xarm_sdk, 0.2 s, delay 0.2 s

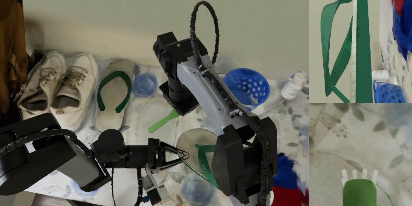R 406 -78 94, 6 -7 -100, -70 -71 0, 25. L 263 -103 111, 16 -99 1, 9 1 -100, 10. Camera -8 -74 799, 51 9 -85, 16 -99 0
right.set_servo_cartesian([406.5, -77.6, 93.9, 179.7, -5.3, -44.7])
right.set_gripper_position(227)
left.set_servo_cartesian([263.4, -102.5, 111.4, -89.7, 4.9, -170.5])
left.set_gripper_position(89)

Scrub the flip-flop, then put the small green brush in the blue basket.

right.set_servo_cartesian([383.6, -126.8, 163.1, 181.2, -6.7, -49.2])
right.set_gripper_position(0)
left.set_servo_cartesian([269.8, -100.2, 110.3, -90.1, 5.3, -172.9])
left.set_gripper_position(0)
